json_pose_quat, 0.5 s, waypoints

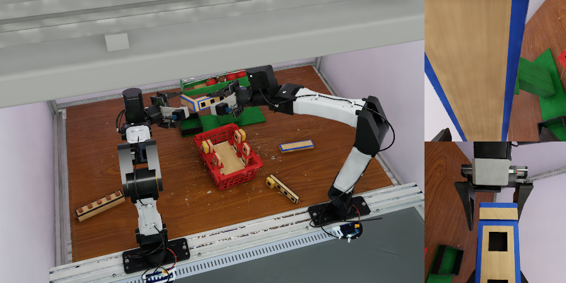R 315 49 308, 50 80 -35, 47 9 88, 31. L 378 134 257, 39 -91 -14, -49 -8 -87, 70. Camera -598 311 1164, 65 -19 -74, -27 -96 1
{"right": {"position": [0.315, 0.049, 0.308], "rotation": [0.055, 0.365, 0.735, 0.569], "gripper": 0.031}, "left": {"position": [0.378, 0.134, 0.257], "rotation": [0.032, 0.327, -0.679, 0.657], "gripper": 0.070}}

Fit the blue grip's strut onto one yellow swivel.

{"right": {"position": [0.316, 0.050, 0.304], "rotation": [0.054, 0.367, 0.737, 0.565], "gripper": 0.000}, "left": {"position": [0.380, 0.133, 0.258], "rotation": [0.026, 0.328, -0.676, 0.660], "gripper": 0.071}}
